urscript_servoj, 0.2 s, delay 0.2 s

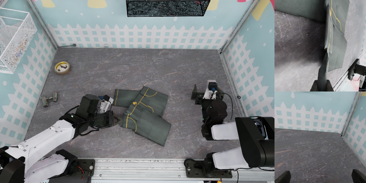R joints 1 89 11 72 10 -8, 363 -324 127, 98 -14 -12, -12 -98 16, 94. L joints -26 67 25 -10 37 -39, 199 101 75, 19 -75 -64, -6 -66 75, 11. Camera -43 23 781, 50 -1 -87, 1 -100 1
servoj([0.0248, 1.5549, 0.1865, 1.2532, 0.1700, -0.1402]) # right
rq_move(0) # right
servoj([-0.4458, 1.1726, 0.4334, -0.1712, 0.6378, -0.6842]) # left
rq_move(224) # left

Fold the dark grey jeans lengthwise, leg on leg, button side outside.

servoj([-0.3874, 1.2130, 0.4068, -0.2140, 0.6944, -0.5821]) # left
rq_move(255) # left
